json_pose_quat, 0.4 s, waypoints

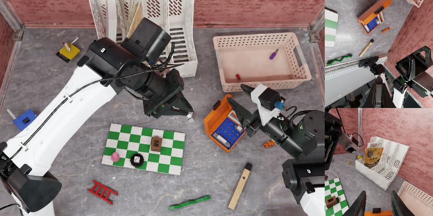R 314 -177 271, 74 66 -9, 66 -72 18, 40. L 272 -54 277, -15 -69 -71, 35 -71 61, 8. Camera 12 -6 847, 42 1 -91, 2 -100 -1
{"right": {"position": [0.314, -0.177, 0.271], "rotation": [0.180, -0.661, -0.325, -0.652], "gripper": 0.040}, "left": {"position": [0.272, -0.054, 0.277], "rotation": [0.356, 0.914, 0.140, -0.134], "gripper": 0.008}}

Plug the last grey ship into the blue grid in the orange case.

{"right": {"position": [0.378, -0.274, 0.208], "rotation": [0.124, -0.856, -0.187, -0.466], "gripper": 0.033}, "left": {"position": [0.298, -0.134, 0.185], "rotation": [0.235, 0.964, -0.099, 0.070], "gripper": 0.000}}
